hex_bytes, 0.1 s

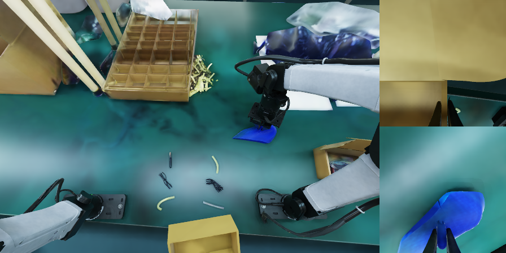R 260 535 223, 18 97 -15, 83 -24 -50, 9. L -49 493 -166, -3 100 7, -99 -2 -14, 6. Camera 570, -1 92 39, 100 1 0

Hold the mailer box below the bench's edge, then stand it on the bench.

800800800800800800FFF8567F086F80E7F9876F9D
